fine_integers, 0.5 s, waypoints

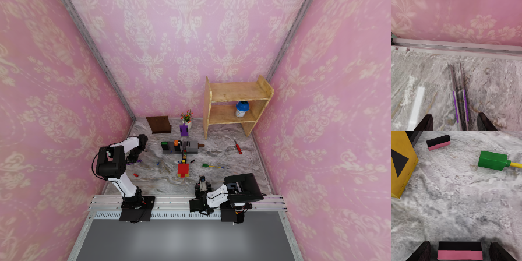R 110 -98 13, 78 13 -61, 16 -99 -1, 62. L 263 438 75, -17 69 -70, 98 16 -8, 48. Camera -111 -54 898, 62 0 -79, 0 -100 0
11036,-9807,1331,-27413,-2182,-13539,6217,26270,43796,7469,-16052,-18175,-5811,4782

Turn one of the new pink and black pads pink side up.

11063,-9815,1286,-27276,-2270,-13493,6292,26144,44573,7044,-14541,-18706,-6651,4844
